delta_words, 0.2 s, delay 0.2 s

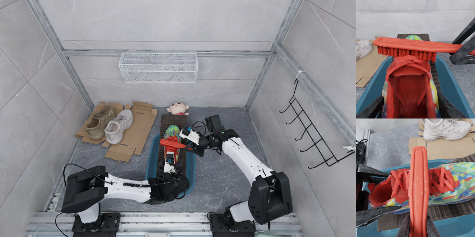R 43 698 410, -76 63 14, 24 8 97, 19. L -26 744 372, 4 23 97, 100 0 -4, 63. Camera 899, 1 76 65, 100 -1 0

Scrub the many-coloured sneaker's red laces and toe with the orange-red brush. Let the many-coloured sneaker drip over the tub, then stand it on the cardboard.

R right 7 down 15 away 51 tipnear 1 cw 1 tipright 2 close 19 L right 0 tipaway 0 close 41
